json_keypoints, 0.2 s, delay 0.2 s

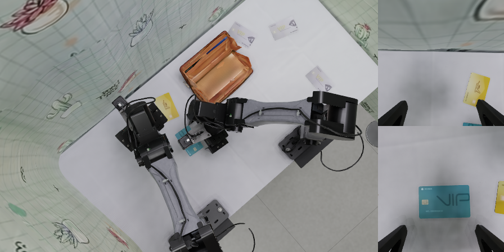R 217 42 43, 6 47 -88, 99 -13 0, 92. L 363 157 127, 50 1 -87, 2 -100 0, 91. Camera 173 115 1280, 7 -5 -100, -65 -76 0
{"right": {"points": [210.3, -14.4, 148.7, 161.9, 48.6, 42.8, 272.7, 34.4, 42.7]}, "left": {"points": [303.3, 155.8, 230.9, 364.6, 101.6, 127.0, 362.3, 212.8, 127.1]}}

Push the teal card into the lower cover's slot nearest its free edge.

{"right": {"points": [211.6, -8.4, 126.3, 164.4, 58.0, 21.9, 275.9, 47.3, 24.7]}, "left": {"points": [303.2, 155.9, 230.5, 364.5, 101.5, 126.6, 362.2, 213.0, 126.7]}}
